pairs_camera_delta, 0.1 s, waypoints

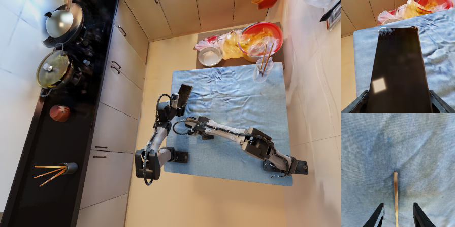R 237 118 989, 37 25 89, -3 -96 28, 41. L 58 -68 1042, 49 -59 65, 87 33 -37, 81. Camera 1060, -29 -26 -92

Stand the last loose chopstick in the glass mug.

R: position x=+2 y=+3 z=-2 rotation rx=-0.2 ry=+0.4 rz=+0.0 grip=+1 | L: position x=+0 y=+0 z=+1 rotation rx=-0.2 ry=+0.0 rz=+0.3 grip=-41
